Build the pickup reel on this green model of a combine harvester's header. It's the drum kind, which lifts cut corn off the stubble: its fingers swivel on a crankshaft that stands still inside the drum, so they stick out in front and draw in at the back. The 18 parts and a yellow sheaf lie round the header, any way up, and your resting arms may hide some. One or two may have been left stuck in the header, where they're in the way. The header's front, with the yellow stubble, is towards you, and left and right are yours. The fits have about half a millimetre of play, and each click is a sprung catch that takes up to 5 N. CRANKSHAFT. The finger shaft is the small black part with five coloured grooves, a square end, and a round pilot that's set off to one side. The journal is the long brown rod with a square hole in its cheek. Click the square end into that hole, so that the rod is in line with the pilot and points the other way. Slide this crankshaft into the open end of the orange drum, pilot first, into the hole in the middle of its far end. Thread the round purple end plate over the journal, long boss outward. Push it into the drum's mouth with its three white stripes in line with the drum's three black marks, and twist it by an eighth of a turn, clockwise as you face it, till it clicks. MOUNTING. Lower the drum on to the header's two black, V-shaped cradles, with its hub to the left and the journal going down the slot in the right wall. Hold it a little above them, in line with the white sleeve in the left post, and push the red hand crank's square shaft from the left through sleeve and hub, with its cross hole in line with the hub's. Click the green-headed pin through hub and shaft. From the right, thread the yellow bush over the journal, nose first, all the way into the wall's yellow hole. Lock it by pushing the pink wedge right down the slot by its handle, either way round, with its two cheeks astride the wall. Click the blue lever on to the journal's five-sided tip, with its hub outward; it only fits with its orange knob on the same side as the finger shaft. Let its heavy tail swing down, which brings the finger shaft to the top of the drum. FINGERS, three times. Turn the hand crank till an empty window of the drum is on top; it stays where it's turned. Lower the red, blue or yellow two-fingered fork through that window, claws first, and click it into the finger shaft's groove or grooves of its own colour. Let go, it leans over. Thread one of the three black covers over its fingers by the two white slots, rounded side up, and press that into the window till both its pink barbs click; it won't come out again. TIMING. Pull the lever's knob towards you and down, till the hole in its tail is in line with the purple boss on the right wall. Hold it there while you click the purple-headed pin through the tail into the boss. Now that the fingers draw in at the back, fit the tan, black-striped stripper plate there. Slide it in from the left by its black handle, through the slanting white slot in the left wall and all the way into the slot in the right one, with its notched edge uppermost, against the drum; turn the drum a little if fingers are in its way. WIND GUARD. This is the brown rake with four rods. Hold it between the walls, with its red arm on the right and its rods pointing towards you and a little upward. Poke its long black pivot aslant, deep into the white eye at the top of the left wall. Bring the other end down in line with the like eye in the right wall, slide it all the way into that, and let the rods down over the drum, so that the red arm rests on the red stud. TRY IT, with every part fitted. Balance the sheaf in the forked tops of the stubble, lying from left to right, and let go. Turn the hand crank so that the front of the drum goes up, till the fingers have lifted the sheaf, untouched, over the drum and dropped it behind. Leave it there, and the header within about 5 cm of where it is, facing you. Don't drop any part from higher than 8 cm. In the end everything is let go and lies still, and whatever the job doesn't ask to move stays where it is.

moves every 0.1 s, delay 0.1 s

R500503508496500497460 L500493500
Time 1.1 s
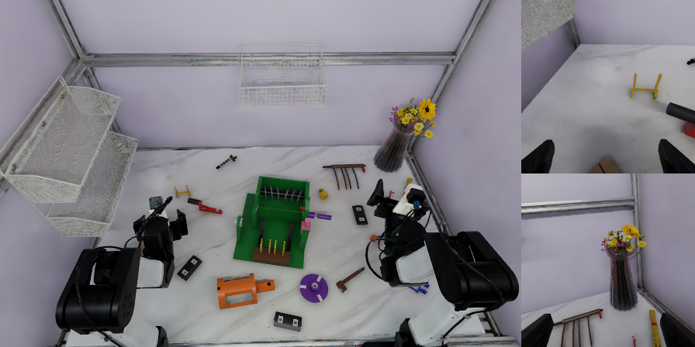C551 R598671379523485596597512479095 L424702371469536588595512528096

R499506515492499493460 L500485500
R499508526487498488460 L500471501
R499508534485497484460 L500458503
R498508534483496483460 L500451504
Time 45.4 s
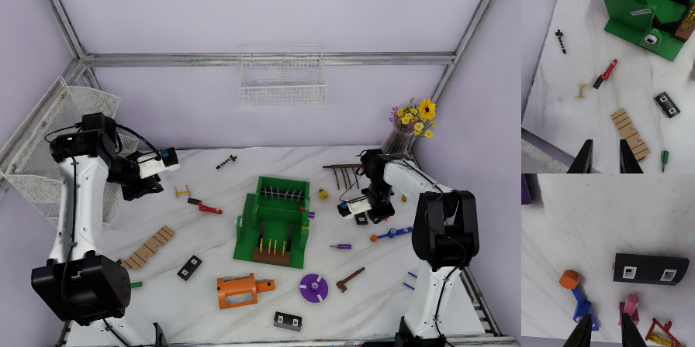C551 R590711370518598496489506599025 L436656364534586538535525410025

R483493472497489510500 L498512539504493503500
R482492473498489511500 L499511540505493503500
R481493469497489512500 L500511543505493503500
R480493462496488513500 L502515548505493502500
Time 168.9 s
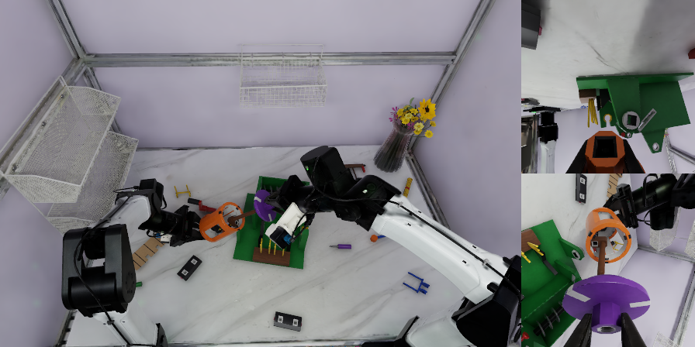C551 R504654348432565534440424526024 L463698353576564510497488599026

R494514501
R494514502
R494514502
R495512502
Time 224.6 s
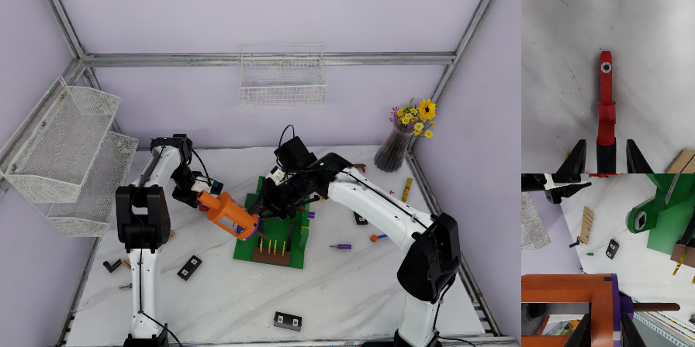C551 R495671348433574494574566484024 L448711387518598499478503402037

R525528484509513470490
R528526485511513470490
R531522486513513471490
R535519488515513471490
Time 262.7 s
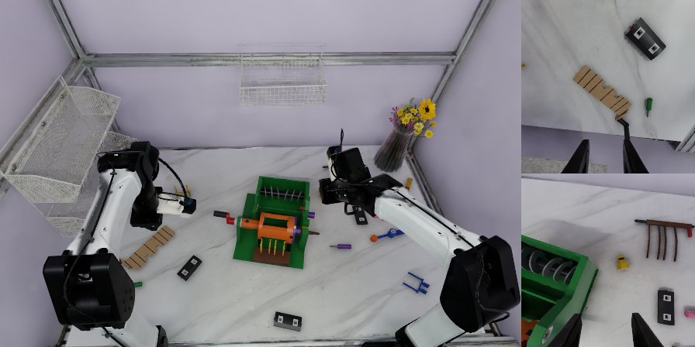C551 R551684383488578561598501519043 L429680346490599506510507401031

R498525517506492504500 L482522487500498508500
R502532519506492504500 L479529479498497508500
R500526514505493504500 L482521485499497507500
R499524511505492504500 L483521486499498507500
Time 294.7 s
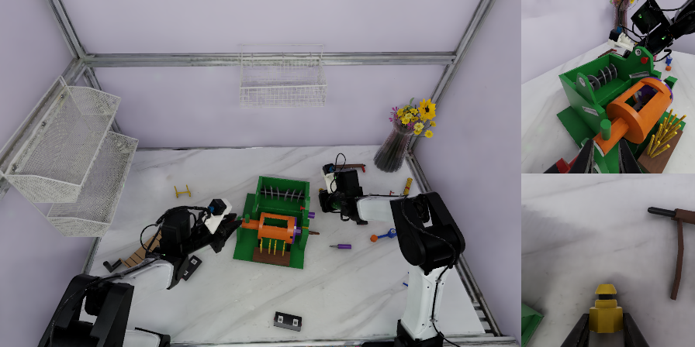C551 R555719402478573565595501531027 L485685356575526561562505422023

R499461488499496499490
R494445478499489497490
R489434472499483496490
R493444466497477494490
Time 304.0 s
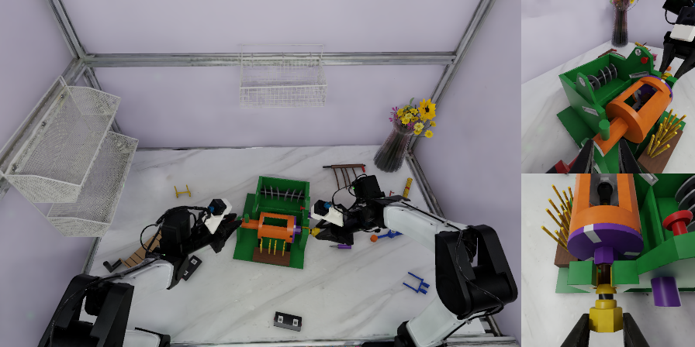C551 R540702355430571509515502599027 L485685356575527561562505422023

R490500501
R490499502
R489499502
R489500502
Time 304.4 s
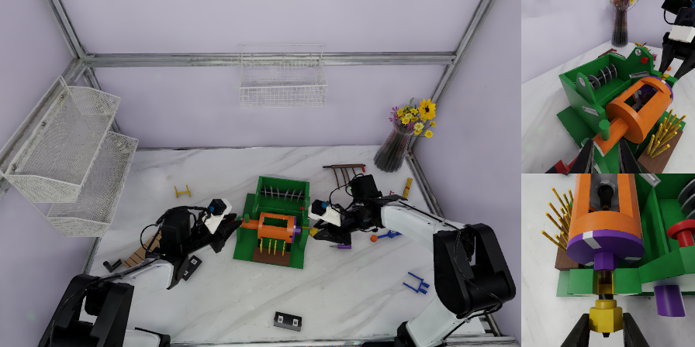C551 R539702355430571508515503599027 L485685356575527561562505422023

R488500502
R491499502
R494498502501500502490
R496498501
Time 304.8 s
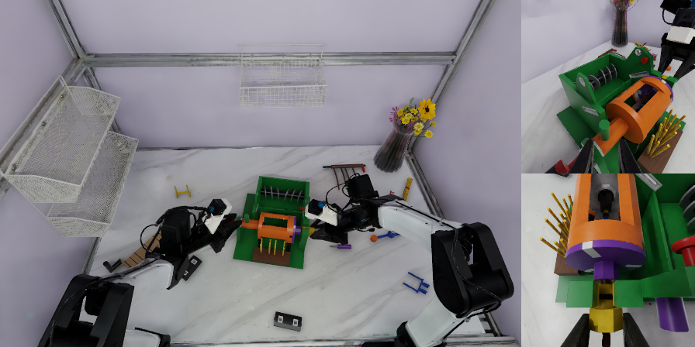C551 R537702355430571508515503599027 L485685356575527561562505422023

R496498501
R496498501
R496498501
R496498501
R496498501
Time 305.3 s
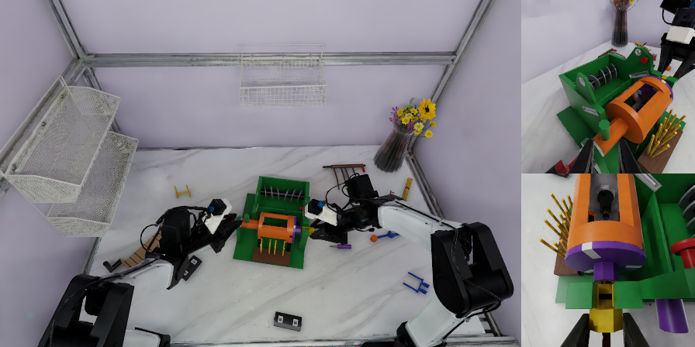C551 R537702355430571508515503599027 L485685356575527561562505422023

R496498501
R497498501
R497498501
R497498501
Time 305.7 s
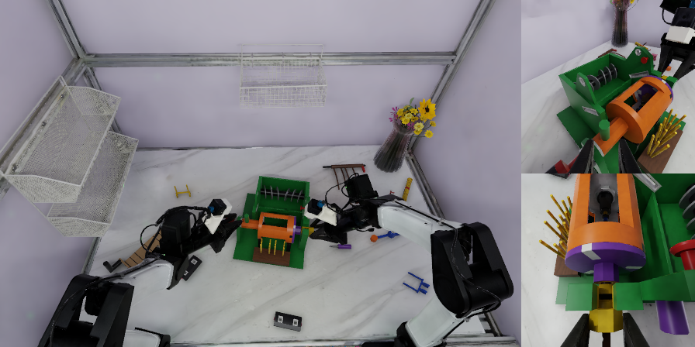C551 R536702355430571508515503599027 L485685356575527561562505422023

R497498501
R499499500
R501501500500500500490
R501500500500500500514
R501501500500500500512
R501500500500500500511
R505504496497501498500
R505504496497501498500
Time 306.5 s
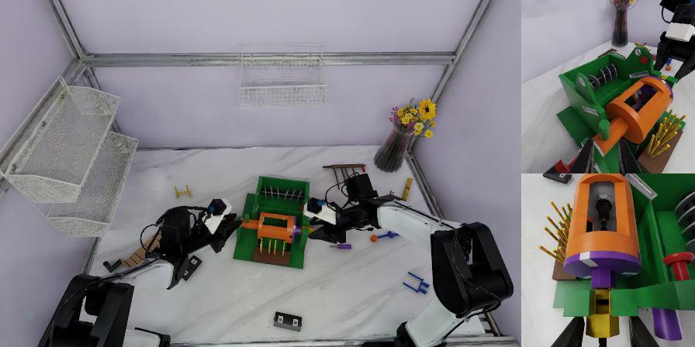C551 R535701356429569509515501599038 L485685356575527561562505422023

R505505496497501498500
R508501496497501498500
R511498495497501498500
R516493494497501498500
R520488492497500498500
R527482491497501497500
R530479490497501496500
R524486488496500496500
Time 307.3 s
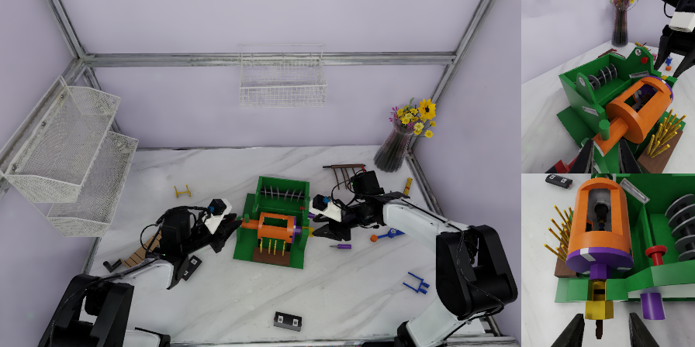C551 R540695357427568511515500599038 L485685356575527561562505422023

R516495486495499495500
R510502485494499495500
R509504487494500495500
R509503489495501496500
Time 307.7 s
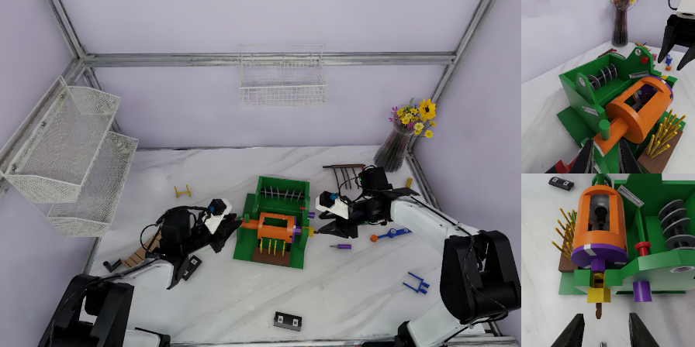C551 R542693356428568510514500599038 L485685356575527561562505422023

R509503490495501496500
R508502491496501496500
R508502493496501496500
R506503496497501497500
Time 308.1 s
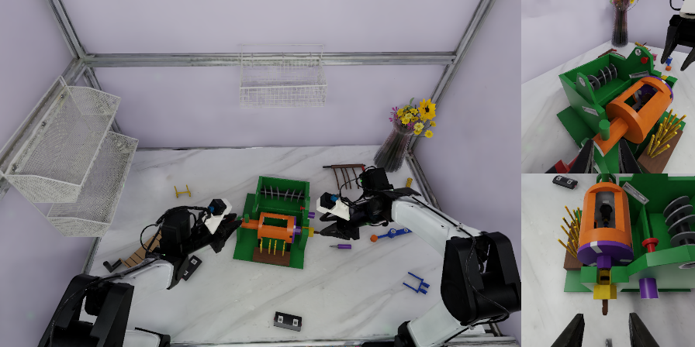C551 R543693355428569509514502599038 L485685356575527561562505422023

R504503498498501498500
R503503499
R501502500
hold
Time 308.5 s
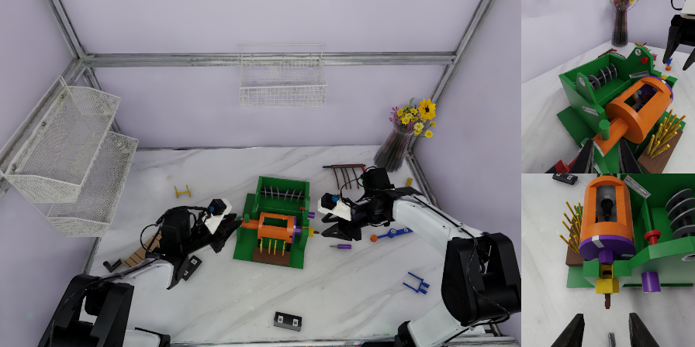C551 R544694354430571508515503599038 L485685356575527561562505422023

hold
hold
R505504506501501495491
R511508512501501490491
R521512521502501483494
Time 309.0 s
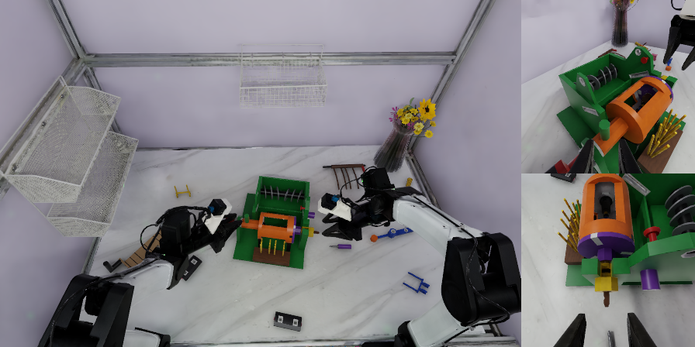C551 R545694355431572509515502599033 L485685356575527561562505422023

R529518528501501478500
R525520519499501482500
R529522516498501480500
R533523514497500477500
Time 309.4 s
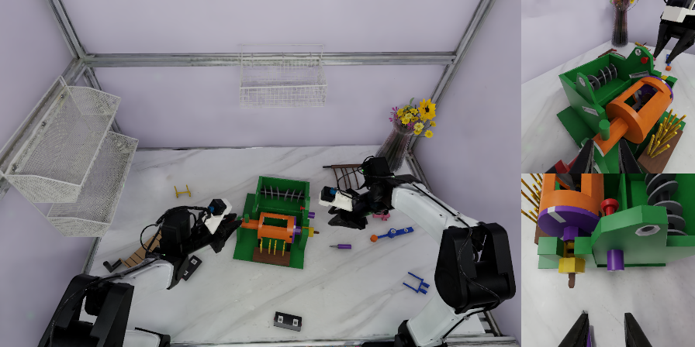C551 R551696363444582513516495599030 L485685356575527561562505422023

R539522520497499474500
R543522521497499472500
R547521517495498471500
R548520513494497470500
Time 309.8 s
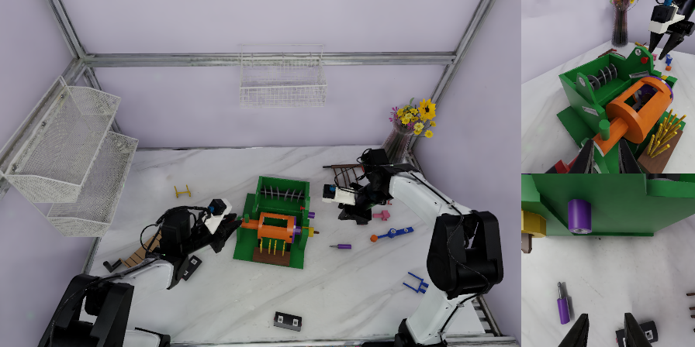C551 R561700371465592514515490598030 L485685356575527561562505422023

R549518512493496470500
R550517509492496470500
R551515507490495470500
R550513505490495471500
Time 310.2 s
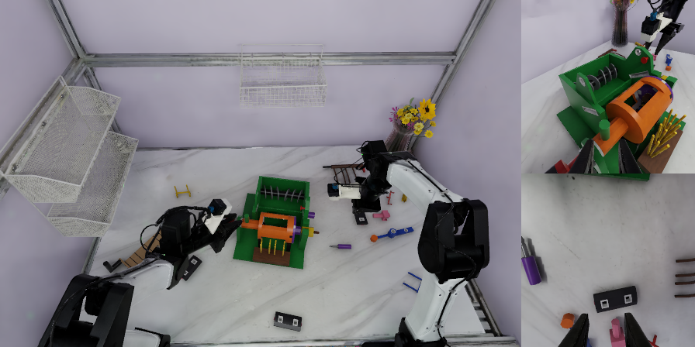C551 R577702378494599512508489599030 L485685356575527561562505422023

R538511500491495478500
R534510497490496480500
R530509497490496482500
R529509499491496483500
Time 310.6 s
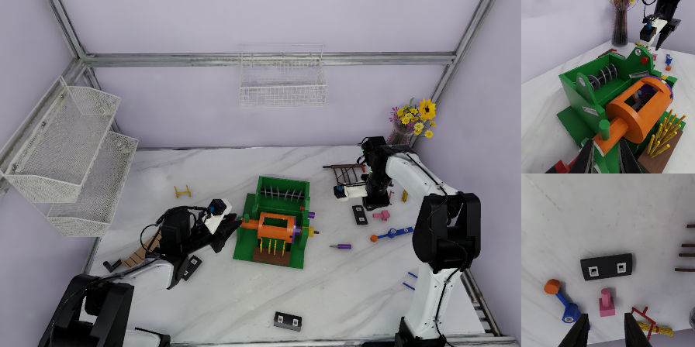C551 R586703380512599508503492600030 L485685356575527561562505422023

R523510497492497487500
R519512495492497490500
R516514496493498492500
R513516497493498493500
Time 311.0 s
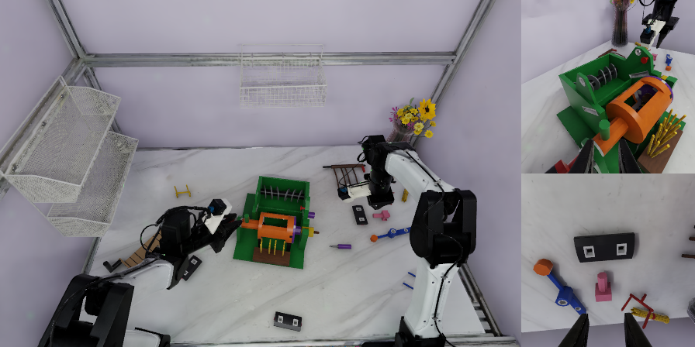C551 R592703381523597505500495600030 L485685356575527561562505422023

R512517497494499494500
R509517498495499496500
R508518498495499497500
R507520498496499497500
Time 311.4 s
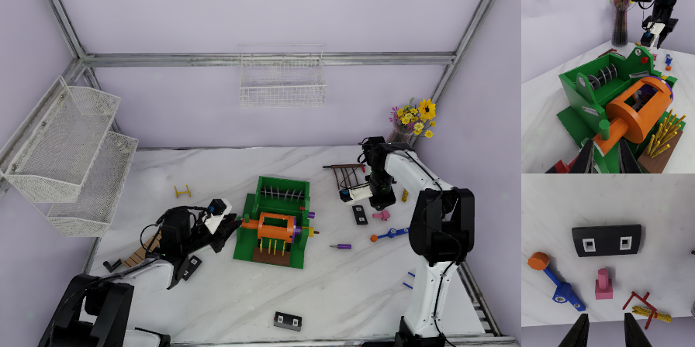C551 R594705381525597504499496600030 L485685356575527561562505422023

R505519497496499498500
R504518496495500498500
R504517495495500498500
R504516495495500498500
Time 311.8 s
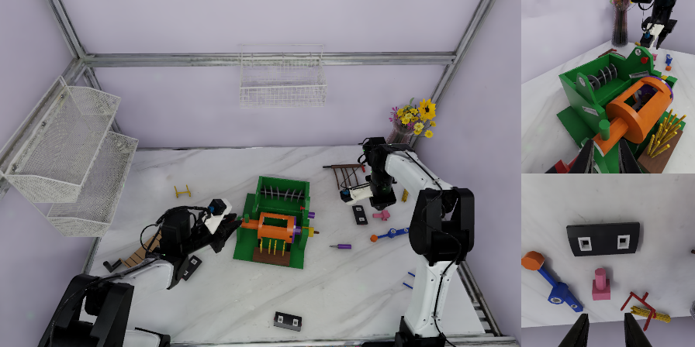C551 R595706381526597504498496600030 L485685356575527561562505422023

R503516495495500498500
R503515495495500498500
R503514495495500498500
R502509495497500499500
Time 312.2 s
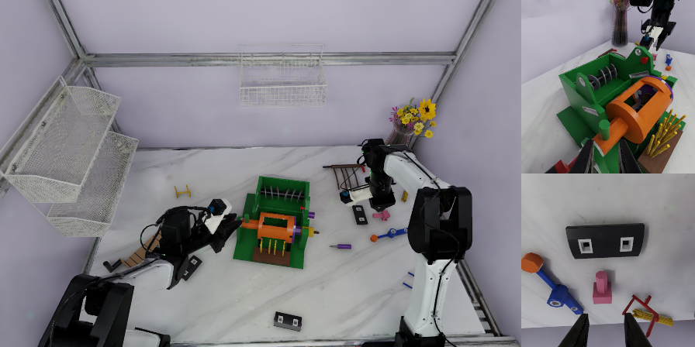C551 R595708381527596502498498600030 L485685356575527561562505422023

R501504497
hold
R500498501
R500498501
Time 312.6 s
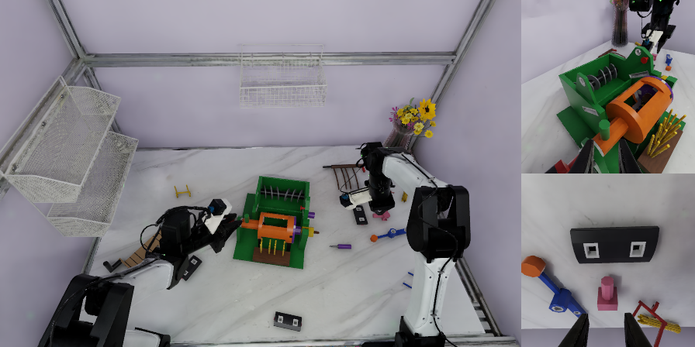C551 R596710380528596500498501600030 L485685356575527561562505422023

R500498501
R500498501
R500498501
R500498501
R500498501
R500498501
R500498501
R499498501
R499498500
R499498500
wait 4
R503507501
R506514501
R507515500500500501500
R507518499
R505518500
R503519499
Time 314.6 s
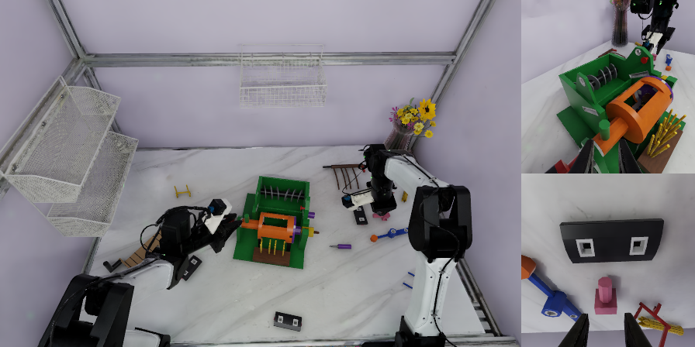C551 R598713380528596501499499600030 L485685356575527561562505422023

R503520498
R503520498
R503520498
R502519498497500500500
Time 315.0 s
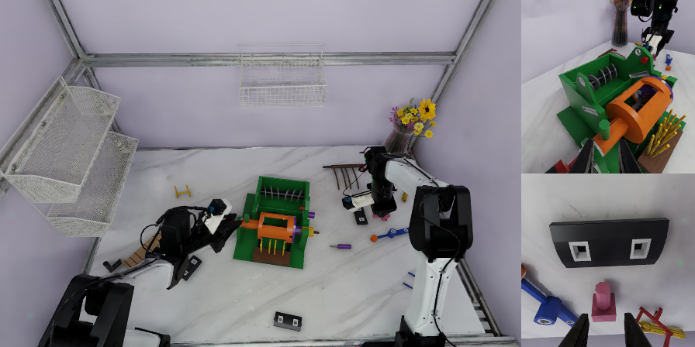C551 R599715381528596503499498600030 L485685356575527561562505422023

R502520497496500500500
R503521496496500500500
R502519496496500500500
R502516496497500500500
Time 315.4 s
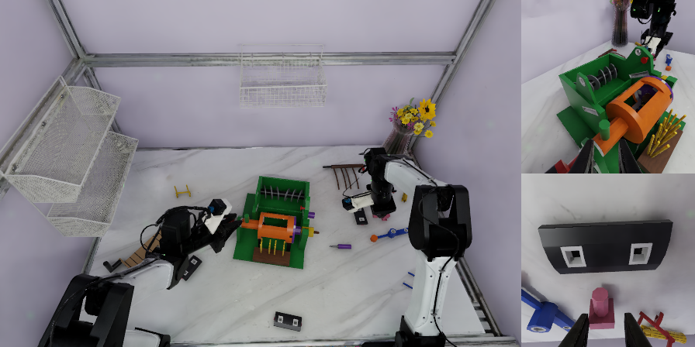C551 R599717381528596503499498600030 L485685356575527561562505422023

R501515496497500500500
R501514495496500501500
R501514495496500501500
R501513495496500501500
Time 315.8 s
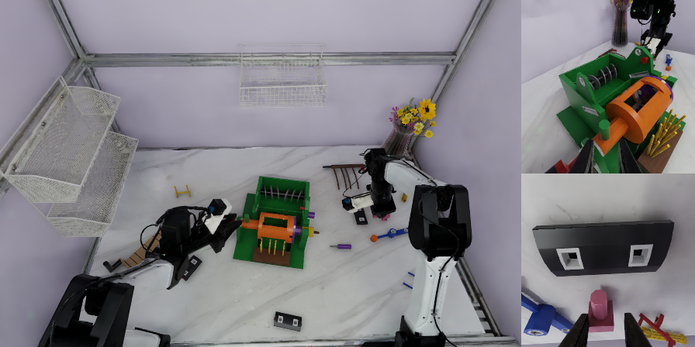C551 R599717382528596503499498600030 L485685356575527561562505422023

R501512495497500500500
R500508496
R499503498
hold
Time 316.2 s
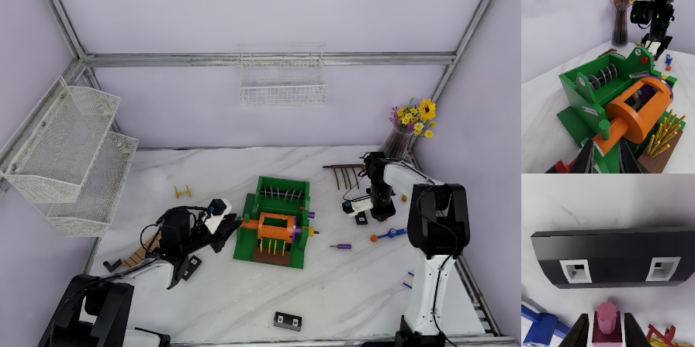C551 R600721380528596500499501600030 L485685356575527561562505422023

hold
hold
R499500501500500500470
R499500501500500500470
R500500501500500500487
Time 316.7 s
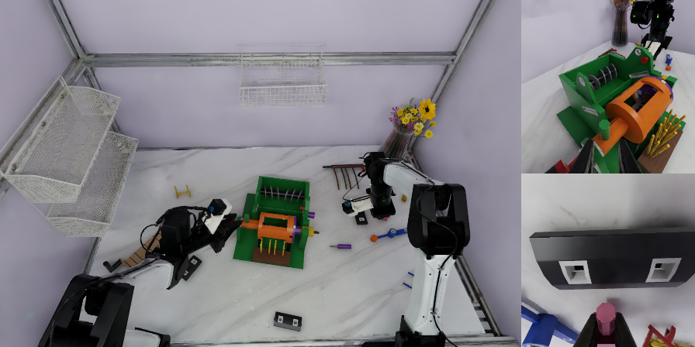C551 R600721380528596500499501600013 L485685356575527561562505422023

R500499501500500500487
R500499501500500500487
R499499501
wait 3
R500492500
R499485500
R496476500501501501490
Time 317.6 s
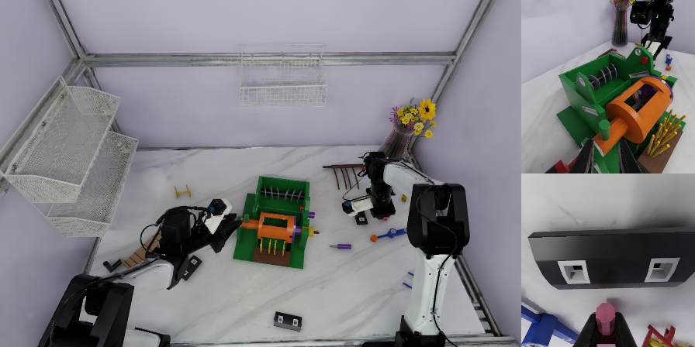C551 R600720380528596500499501600013 L485685356575527561562505422023

R494469499502501503490
R483470501506504509490
R473471502510507514490
R464469504514508518490
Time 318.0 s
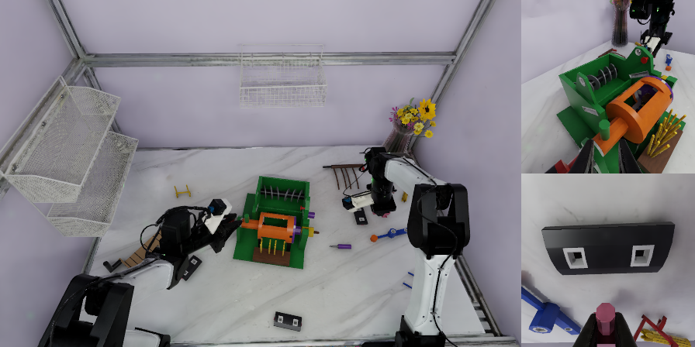C551 R597716381522597500501499600013 L485685356575527561562505422023

R458468506516509521490
R455469506516509523490
R455471507516509525490
R454470506515508526490
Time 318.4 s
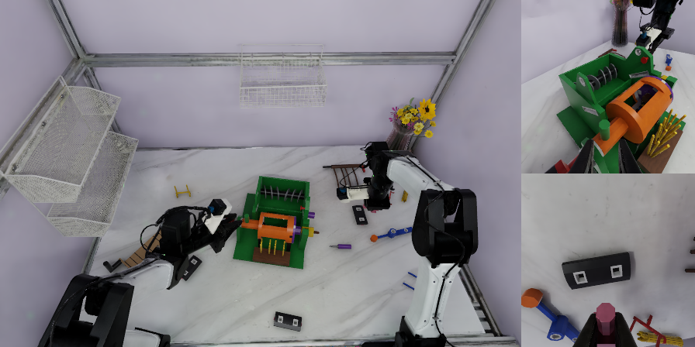C551 R586709383504599511511488599013 L485685356575527561562505422023

R453467506515507527490
R452462506515506527490
R451460504514506528490
R451457502513505529490
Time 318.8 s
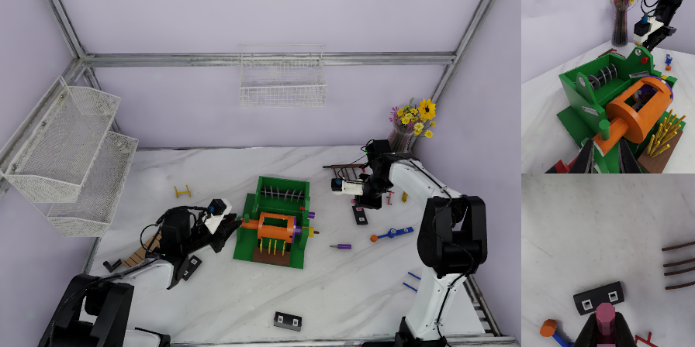C551 R574703383483596521521483596013 L485685356575527561562505422023

R451455500512504530490
R451453497511502530490
R451450495511501531490
R452448491510499531490
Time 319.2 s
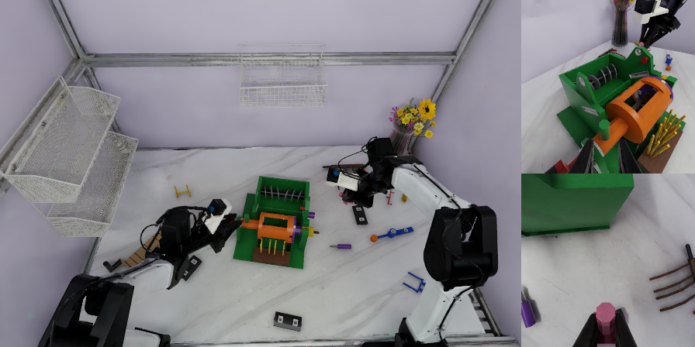C551 R562693382461588529529482594013 L485685356575527561562505422023

R453446488509498532490
R454444484508496532490
R455442481507495532490
R457441476506493531490
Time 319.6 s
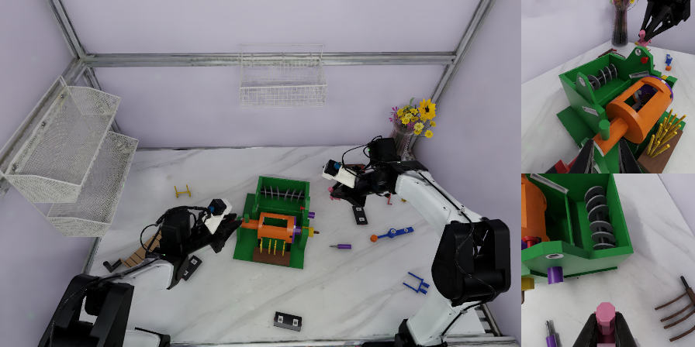C551 R551683379442575532533486593013 L485685356575527561562505422023

R459441473506491531490
R462442468505489531490
R464444465504488530490
R467453462503486529490
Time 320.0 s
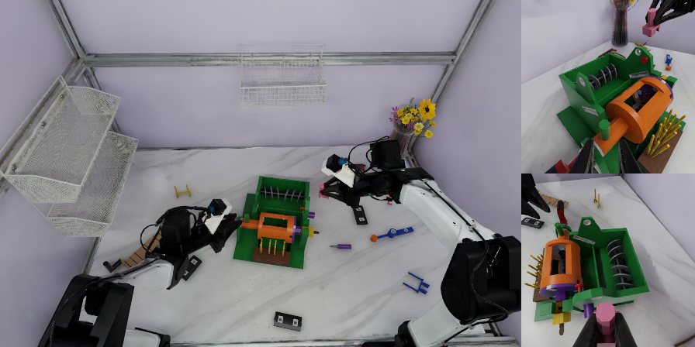C551 R541671372423557529531494595013 L485685356575527561562505422023

R469460460503484528490
R475484466503485524490
R481503474503487520490
R487504483505491514490
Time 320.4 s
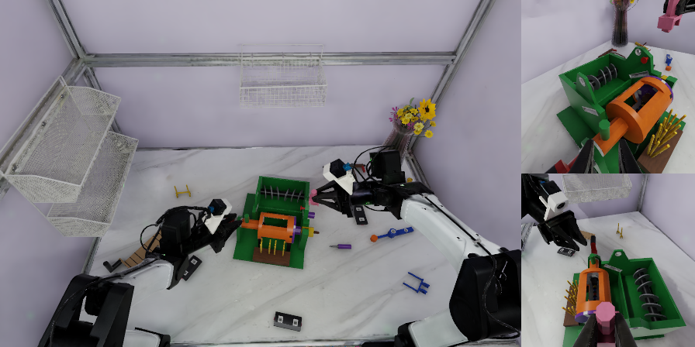C551 R533668361409537517520505598013 L485685356575527561562505422023

R491508490507493510490
R493510495508495507490
R494512495507496506490
R496515494505497505490
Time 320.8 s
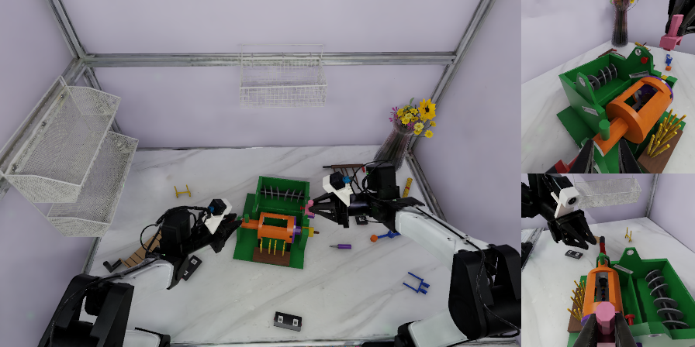C551 R532675358406532514517505598013 L485685356575527561562505422023

R496510494506497504490
R496507494507497504490
R496506494506497504490
R496504494506497504490
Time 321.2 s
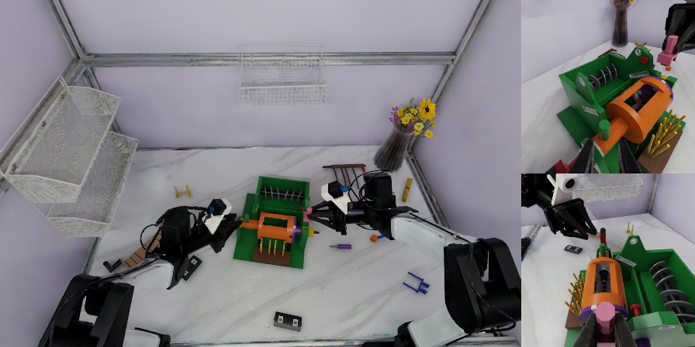C551 R532681358406532515517504599013 L485685356575527561562505422023

R496502495505497503490
R496501495505497503490
R496501495504497503490
R497502494504497503490
